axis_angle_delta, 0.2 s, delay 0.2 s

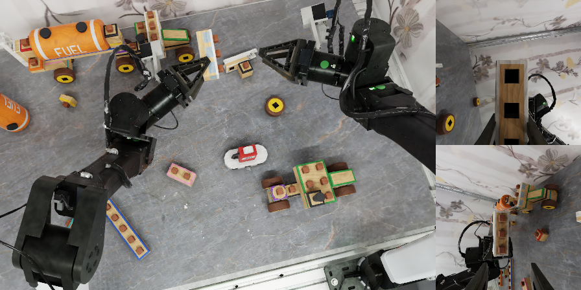R 469 -165 207, 54 82 -21, 17 -34 -92, 47. L 487 -38 188, 42 -89 15, -17 8 98, 31. Camera 162 7 759, 26 -6 -96, -22 -98 0

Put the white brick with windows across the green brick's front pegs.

right position: 2.3 4.0 1.9; rotation: 0.62 0.01 0.78 12.5; gripper: 4.7
left position: -0.2 -0.5 2.5; rotation: -0.77 -0.50 -0.40 4.7; gripper: 0.0
